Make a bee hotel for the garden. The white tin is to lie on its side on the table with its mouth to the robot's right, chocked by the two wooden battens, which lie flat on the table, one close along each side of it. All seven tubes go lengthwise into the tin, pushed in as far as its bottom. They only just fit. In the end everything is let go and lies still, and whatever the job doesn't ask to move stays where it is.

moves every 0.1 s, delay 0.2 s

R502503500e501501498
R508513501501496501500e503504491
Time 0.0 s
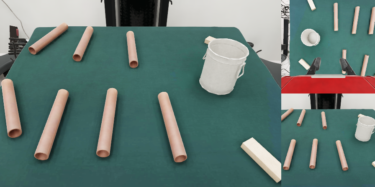C543 R531516379502598480600500509042e534380460

R516526504502492502500e507509481
R525540508504489503500e511514472
R534551514505486503500e517520466
R541560519505483503500e522526461
R544567527506481503500e527531460
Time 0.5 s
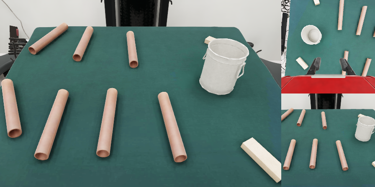C543 R539529381501598483597503523042e538386451

R546571534507480503500e532537460
R546572542507479503500e537542463
R544571547507479503500e539545468
R540568551507480502500e540546473
R536563551507481501500e539546479
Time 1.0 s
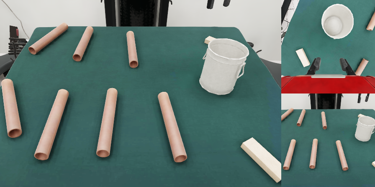C543 R559562396500600491584505554042e551402434

R529555552506483501500e536543485
R522546546505486501500e531537490
R516534536504490501500e523529494
R510521522503494500500e515518497
R505509510501497500500e507508499
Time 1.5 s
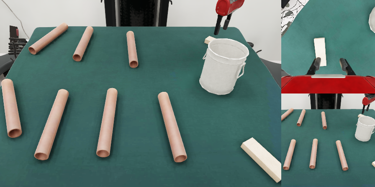C543 R571586417500600499567501574042e566419426

R499503505
hold
hold
hold
hold
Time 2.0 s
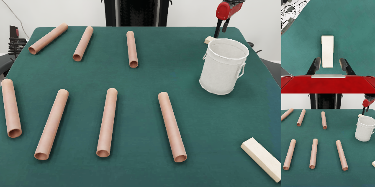C543 R573589419500600500565501576042e569423425

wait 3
R500504500
R500509499
R500512499
R499513500
R499512500
R498512500
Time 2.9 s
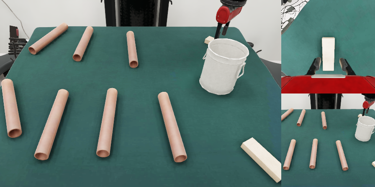C543 R573593418500600500565500576042e570426424

R498512499
R498512499
R498508499500501500476
R498503500500500500476
R498500499500500500487
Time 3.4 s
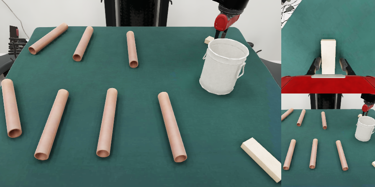C543 R574598418500600500565500576031e571431422

R498500499500500500490
R498500499500500500490
R498500499500500500490
R498488499
R498476499
R492466492499495500490
R486463485499490500490
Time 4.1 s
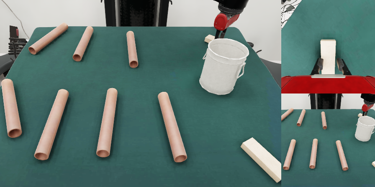C543 R573594419500600501565500576030e568428422

R478465478499487499490
R475468475499484499490
R482481482499491500490
R493492490
R499498498
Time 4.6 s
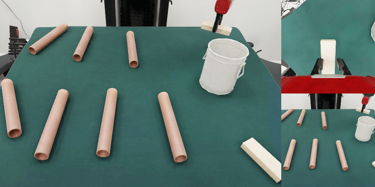C543 R565580412499600500546500589030e558415424

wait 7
R498501498e497501497
R493504492500497499490e494504493
R487507483500493499490e489507487
R476511478500493500490e483511482
R470513472500490500490e478514478
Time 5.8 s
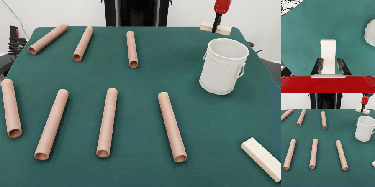C543 R562580409501600500540500592030e553415421

R464515469500489500490e474516476
R460517467500489500490e472517475
R456518469500489501490e470518475
R455517472500490501490e470517477
R458515475500490501490e472516480
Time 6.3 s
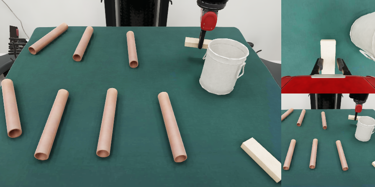C543 R547587394501600500515500599029e543422412

R462514481500492501490e475514484
R471511486500494501490e480511487
R481507492e487508492
R491504495e495504496
R497502498
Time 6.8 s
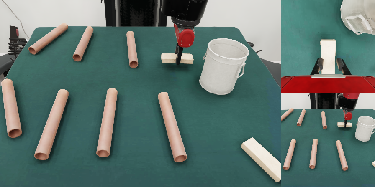C543 R532592385499600500500500600029e533427405

hold
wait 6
R500502500
R500504500
R500504501
R501504501
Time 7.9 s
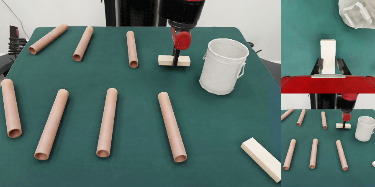C543 R531594385499600500500500600029e532429404

R501504500500499500490
R501504500
R500502500
R500502500
R500503500
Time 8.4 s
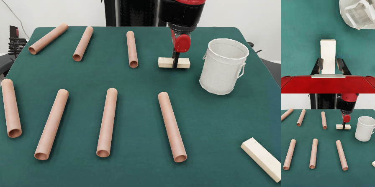C543 R531595385499600500500500600029e532430403

R501504500
R501504501
R501504501
R500504501
R500504500
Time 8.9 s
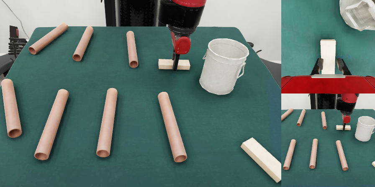C543 R531597385499600500500500600029e532432402

R500502500
hold
hold
hold
R500500500500500500514
R500500500500500500514
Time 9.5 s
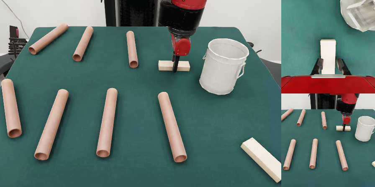C543 R531598385499600500500500600029e532433402

R500500500500500500510
hold
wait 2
R500490500
R500480500
R496463487500505500500
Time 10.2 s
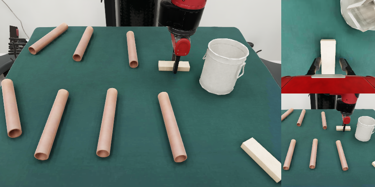C543 R531597385499600500500500600041e532430403

R492452474500510500500
R493467476498507499500
R496487488498502499500
hold
hold
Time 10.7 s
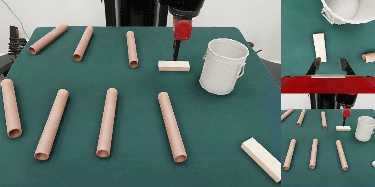C543 R529583378500600500508500600041e530421408

hold
R501500498500501500500e502501500
R502503490500503500500e503505498
R505506479500505501500e505511495
R508509468499508501500e507517492
R513511458499510500500e509522490
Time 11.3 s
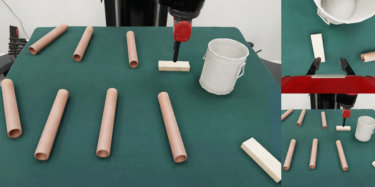C543 R529583375499600501513499599041e531423407

R516513454499512500500e510528488
R520514449499513500500e512532488
R524514447499514500500e514536488
R527513445499516500500e515539488
R529512446499516500500e516542490
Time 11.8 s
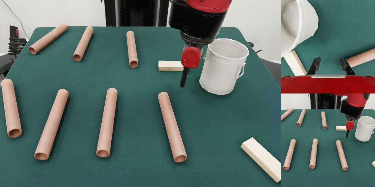C543 R536588352498600500537501593041e535436402

R531511448498517499500e517543492
R532510453499517499500e517544494
R532508459499517500500e517544496
R532506463499517499500e517543498
R531504470499515499500e516541500
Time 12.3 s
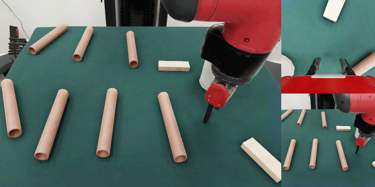C543 R549591327498600500567501574041e542455398

R527504475499514499500e514539501
R525503481500513499500e513535502
R522502486500512499500e511531503
R518501489499509499500e510525504
R514501493500506499500e508519503
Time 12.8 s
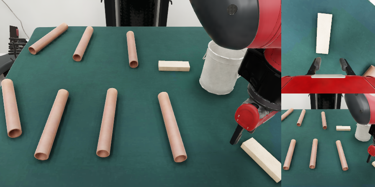C543 R560591315499600500585500553041e548472398

R508501497500503500500e505512502
R504502499e502506501
R502501501
hold
hold
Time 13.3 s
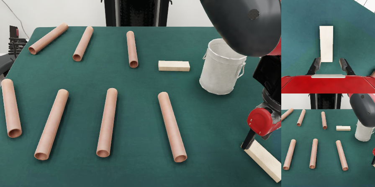C543 R564591313500600500588500548041e550478399

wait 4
R501505500
R501510500
R501513501
R501513502
R501512501
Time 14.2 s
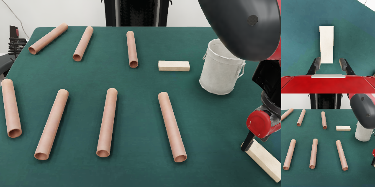C543 R564594313500600500587500548041e550481399

R501511500
R501507500500500500477
R501503501500500500477
R501500500500500500487
R501500500500500500489
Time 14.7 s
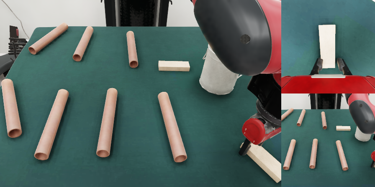C543 R564598314500600500588500548030e551484399

R501500500500500500490
R500500500500500500490
R500488500
R500476500
R494464504500495500490
R488459509499490500490
R479461517500486500490
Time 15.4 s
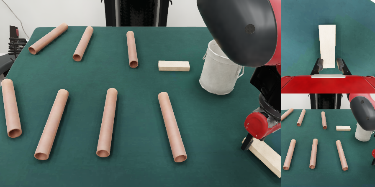C543 R564592315500600500586500552030e550475399

R475463520500483500490
R473466522500482501490
R474466522500482500490
R476467522500482500490
R475467522500482500490
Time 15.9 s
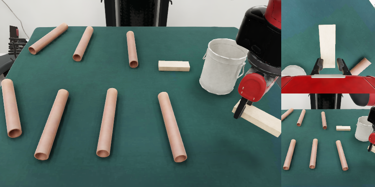C543 R555577326500600500564500577030e544447401

R475467522499482500490
R475467522499482500490
R483479512500491500490
R492490502
R499498499
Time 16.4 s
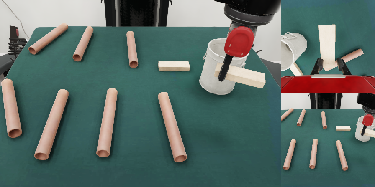C543 R544564337499600500538500593030e536428405

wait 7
R495507504500497500490e497501498
R483527515500491500490e491506494
R467550531501485500490e485512489
R455565548502482501490e481518485
R453565557503482501490e479520485
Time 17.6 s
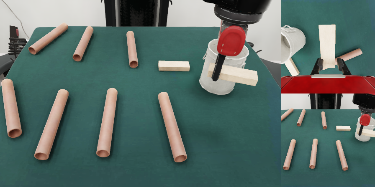C543 R540572340501600498524502597030e532428404

R460553555503485501490e481518487
R473534540503491501490e487512491
R487515520502497501490e494506496
R496504506
R498501502
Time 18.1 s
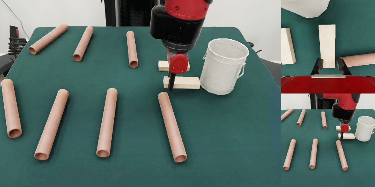C543 R524593359500600500502500600030e525434399

R499501502
R499501502
R499501502
R499501501
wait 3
R501502500
R502503500
R503504500
R504504499
R504504499
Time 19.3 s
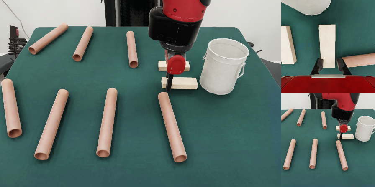C543 R524594360499600500502500600030e525435399

R504503500
R503502500
R502503500
R501503499
R501504500
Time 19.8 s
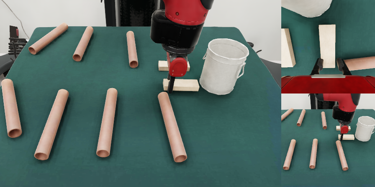C543 R525595359499600500502500600030e526437399

R501504500
R501504500
R501504500
R501504500
R501503500
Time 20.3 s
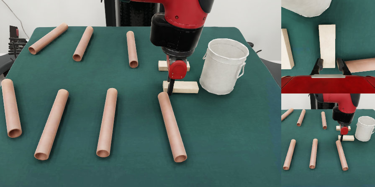C543 R525597359499600500502500600030e526438398

hold
hold
hold
hold
R501500500500500500514
R501500500500500500510
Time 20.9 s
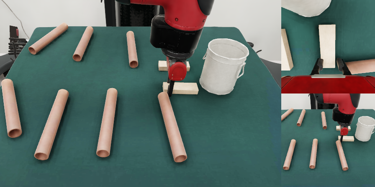C543 R525598359499600500502500600030e526439398

R500500500500500500505
hold
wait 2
R500490500
R500480500
R502469507500501505500
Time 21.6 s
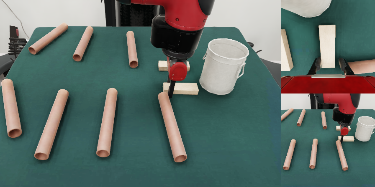C543 R526597360499600500502500600039e529437400

R505464515500501510500
R512464524501500515500
R515468529501500519500
R516470530501498520500
R518470530501498520500
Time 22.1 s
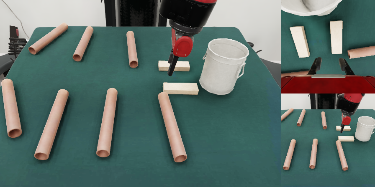C543 R525582369480598503509499600039e548429411

R517471530501499521500
R517472530501498521500
R517473530501498520500
R516473531502499520500
R512484518501498512500
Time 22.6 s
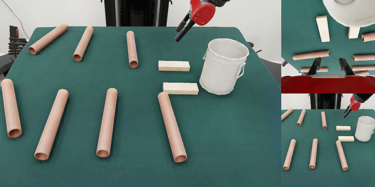C543 R530567384447584507512499599039e581429432

R509496505500497503500
hold
hold
hold
R506502498501500501500e500503498
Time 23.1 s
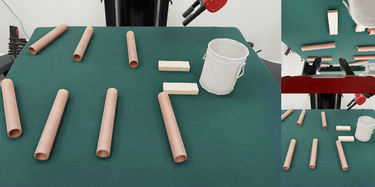C543 R533564389438578507510500599039e592433441

R522505492502500503500e499508494
R543510484502499503500e498514490
R557512478502498504500e498518487
R559508477500499504500e498520486
R554506478498500503500e498518488
R535503485498501502500e498512491
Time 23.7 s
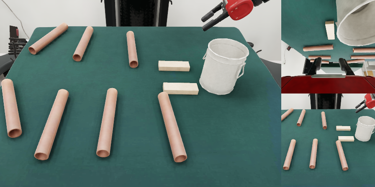C543 R551565382431572509511498599039e592437438

R517503493e498506495
R503502498
hold
hold
hold
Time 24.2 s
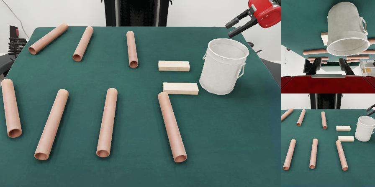C543 R560565379429570508512500599039e591442435

hold
R500505500
R500509500
R500512500
R500512500
R499512500
R499512501
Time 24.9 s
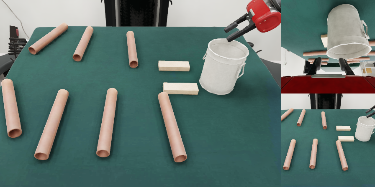C543 R560569379430571508512500599039e591444434

R499512501
R499512500
R500508500500500500462
R500503500500500500462
R500501500500500500477
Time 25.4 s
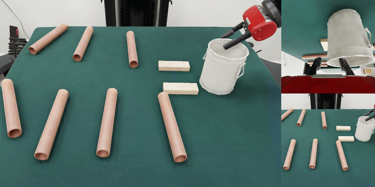C543 R559574379430570508512500599024e592448433

hold
hold
hold
R500488500
R500476500
R495465493501502495498
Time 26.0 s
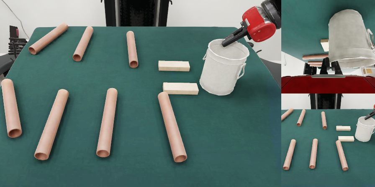C543 R559574379430570509512500599003e590445432

R489461486502503491498
R478463479504506486498
R475467476505508483498
R471468475505509482498
R470469474505509482498
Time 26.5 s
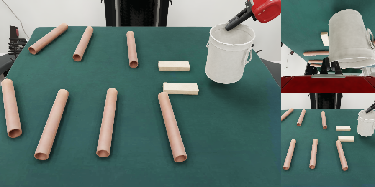C543 R555558373444581517515490598003e578432428

R471469475506509482498
R471470475506509482498
R479481484503506489498
R487492493500503497498
hold
